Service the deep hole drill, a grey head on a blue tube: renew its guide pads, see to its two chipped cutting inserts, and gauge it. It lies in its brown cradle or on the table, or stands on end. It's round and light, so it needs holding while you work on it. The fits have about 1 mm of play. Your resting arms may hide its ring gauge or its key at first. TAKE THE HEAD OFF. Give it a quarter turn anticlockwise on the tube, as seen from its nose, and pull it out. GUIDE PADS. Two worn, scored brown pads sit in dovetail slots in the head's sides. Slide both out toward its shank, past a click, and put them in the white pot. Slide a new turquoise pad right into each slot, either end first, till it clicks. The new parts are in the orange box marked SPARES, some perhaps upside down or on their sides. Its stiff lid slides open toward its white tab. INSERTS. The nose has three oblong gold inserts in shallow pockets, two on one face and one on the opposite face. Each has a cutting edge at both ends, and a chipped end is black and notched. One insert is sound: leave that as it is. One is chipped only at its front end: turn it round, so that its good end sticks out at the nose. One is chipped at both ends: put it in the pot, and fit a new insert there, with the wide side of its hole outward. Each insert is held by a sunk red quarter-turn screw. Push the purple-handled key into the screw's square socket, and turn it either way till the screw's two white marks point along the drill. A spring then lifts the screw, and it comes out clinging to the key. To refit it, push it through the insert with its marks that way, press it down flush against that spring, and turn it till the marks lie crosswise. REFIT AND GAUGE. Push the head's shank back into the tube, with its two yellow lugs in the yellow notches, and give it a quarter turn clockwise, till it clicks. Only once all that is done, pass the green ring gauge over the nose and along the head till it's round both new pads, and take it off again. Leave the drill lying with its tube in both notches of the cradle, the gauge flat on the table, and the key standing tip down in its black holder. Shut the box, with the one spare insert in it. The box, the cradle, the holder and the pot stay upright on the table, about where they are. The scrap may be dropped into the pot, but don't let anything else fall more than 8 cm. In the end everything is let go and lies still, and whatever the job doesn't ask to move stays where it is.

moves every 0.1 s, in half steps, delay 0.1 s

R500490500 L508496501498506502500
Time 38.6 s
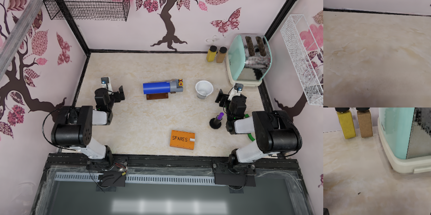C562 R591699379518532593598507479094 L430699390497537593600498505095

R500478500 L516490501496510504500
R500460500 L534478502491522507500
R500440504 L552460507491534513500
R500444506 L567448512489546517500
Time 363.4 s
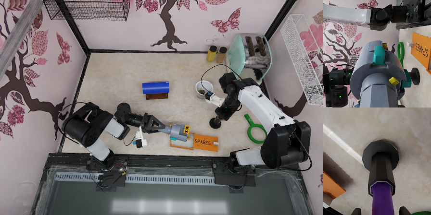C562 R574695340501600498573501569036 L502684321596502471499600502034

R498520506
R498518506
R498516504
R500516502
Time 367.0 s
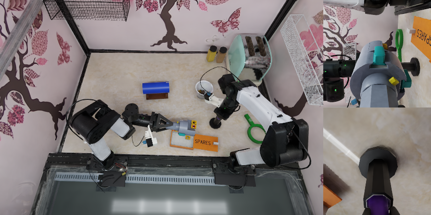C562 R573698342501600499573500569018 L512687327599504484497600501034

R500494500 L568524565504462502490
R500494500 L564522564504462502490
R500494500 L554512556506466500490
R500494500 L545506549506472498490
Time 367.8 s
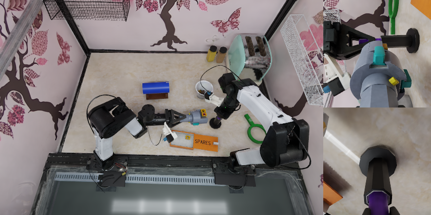C562 R573696342501600499573500569018 L527694339599510509490600499034

R500492498 L509490509506496494490
R500492498 L510488505506498494490
R500492498 L510486505506500494490
R500490500 L508486503506500494490
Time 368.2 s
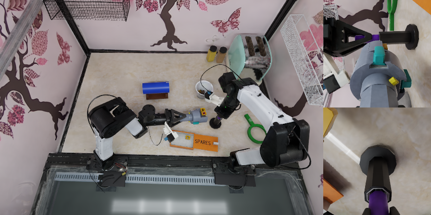C562 R573695342501600499573500569018 L527694340599510512490599499034

R500490498 L506488502506500494490
R500490500 L502490500506500494490
R500490498 L502490500504502496490
R500490498 L500490500
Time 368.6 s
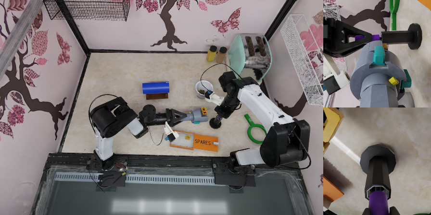C562 R573694342501600499573500569018 L528694340599508512491600501034

R500490498 L500492500
R500490498 L498496500
R500488500 L498496500
R500488500 L498496498
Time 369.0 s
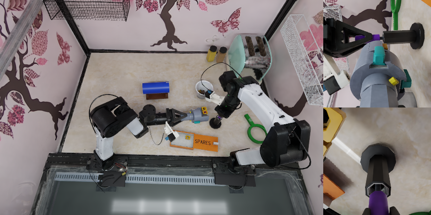C562 R573693342501600499573500569018 L528693340599508512492600502034

R500488500 L500498496
R500490498
R500490498
R500490498
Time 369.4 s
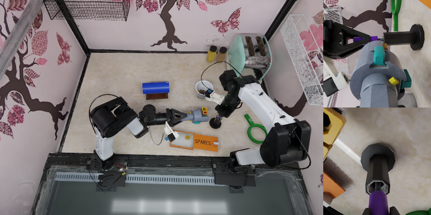C562 R573692342501600499573500569018 L529693340599508511492600502034

R500490498
R500490498
R500488498
R500488500
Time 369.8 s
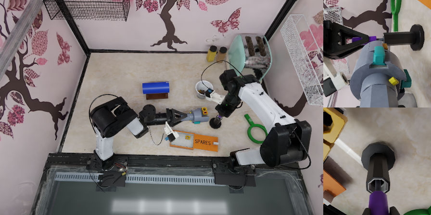C562 R573691342501600499573500569018 L529693340599508511492600502034

R500488500
R500488498
R500488498
R500490498
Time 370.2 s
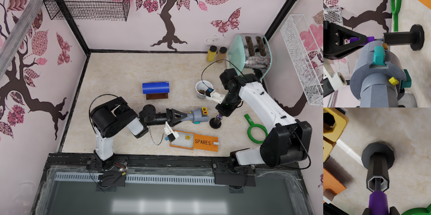C562 R573690342501600499573500569018 L529693340599508511492600502034

R500492498
R500496498
R500496498
R500496498
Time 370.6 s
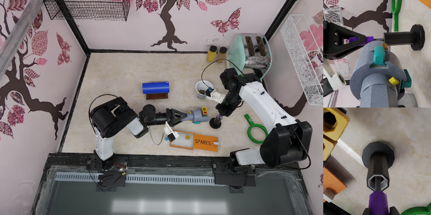C562 R573689342501600499573500569018 L529693340599507511492600502034

R500496498
hold
hold
hold
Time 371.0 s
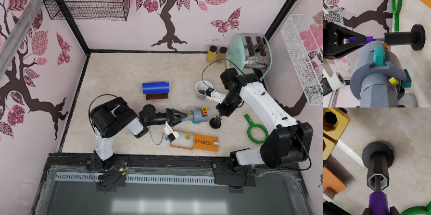C562 R573689342501600500573500569018 L529693340599507511493600502034

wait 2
R500500500
R500498500
R500494500
R500492500
R500490502
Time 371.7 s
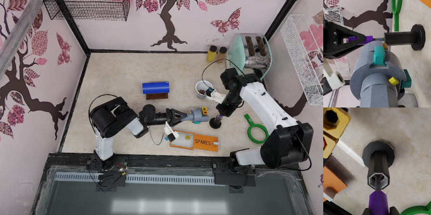C562 R573689342501600499573500569018 L529693340599507511493600502034

R500490504
R500490502
R500490502
R500490502
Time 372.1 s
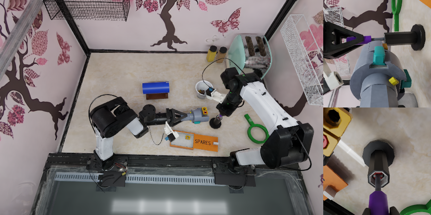C562 R573688341501600499573500569018 L529693340599507511493600502034

R500488504
R500486504
R500484502
R500482502
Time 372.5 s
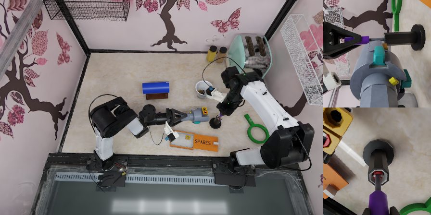C562 R573686342501600499573500569018 L529693340599507511493600502034

R500480502
R500474502
R500472502
R500464500
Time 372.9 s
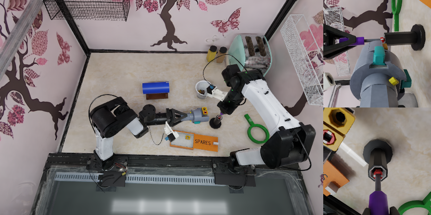C562 R573683342500600500573500569018 L529693340599507511493600502034

R500458498
R502450498
R502448496
R498458496494504498490
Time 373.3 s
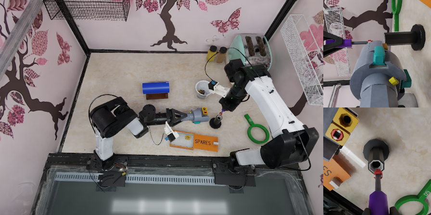C562 R573675343500600503573498569018 L529693340599507511493600502034

R494472496494510500490
R482480499496522502490
R470482506498534506490
R459478511501544510490
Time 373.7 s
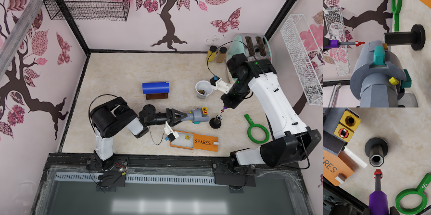C562 R572668342499600504576498565018 L529693340599507511493600502034

R455476517503552512490
R453476517503558514490
R451476519503558516490
R465486516499544512490
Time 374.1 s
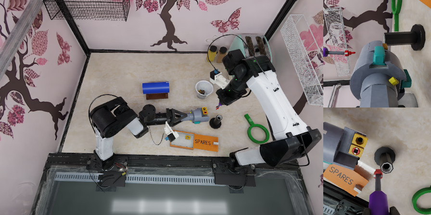C562 R565664344495600508589501546018 L529693340599507511492600502034

R469488516499542512490
R471490516499538510490
R467490518499536510490
R475494516499526508490
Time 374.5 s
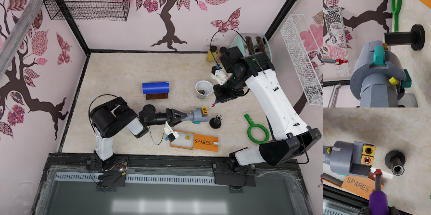C562 R561661344491599510596506528018 L528693340599507511492600502034

R479502519498524506490
R481508519496520504490
R477510521494518502490
R481510519496514502490
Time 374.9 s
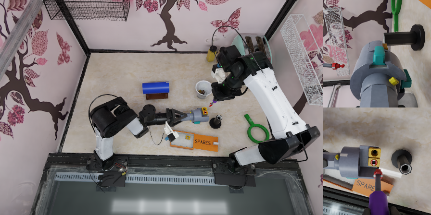C562 R558660345489599509598509517018 L528693340599507511492600502034

R485512517494510500490
R489516517494506498490
R489516517494504498490
R491514515
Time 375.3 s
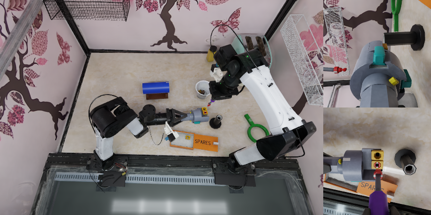C562 R557661346490599507599509513018 L528693340599507511492600502034

R493508514
R493504512
R493504512504502500490
R493504512
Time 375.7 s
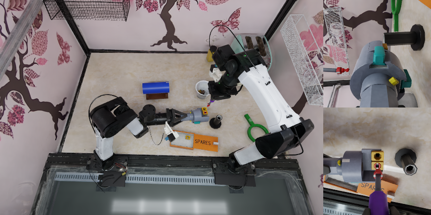C562 R556662346490599506599509512018 L528693340599507511492600502034

R495504512
R497504508
R497504508
R500504506
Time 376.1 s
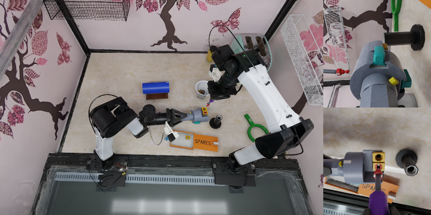C562 R556662347490599506599509511018 L528693340599507511492600502034

R502502504
hold
hold
hold
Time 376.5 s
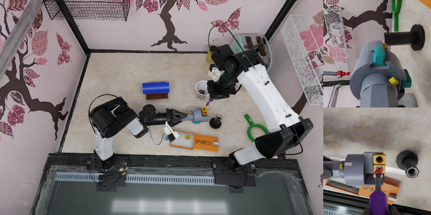C562 R555662347489599507599510511018 L528693340599507511492600502034

R502504500
R502506502498498500490
R500512504496498498490
R500518506492498497490
R497524508492498495490
R499526508492498495490
R500520504
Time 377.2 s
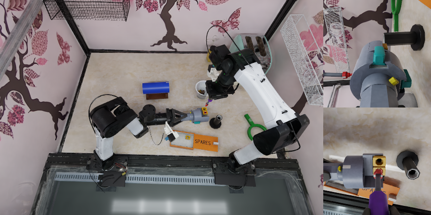C562 R555665348491600504599509511018 L528693340599507511492600502034

R502520502
R502520500
R500520500
R500514500
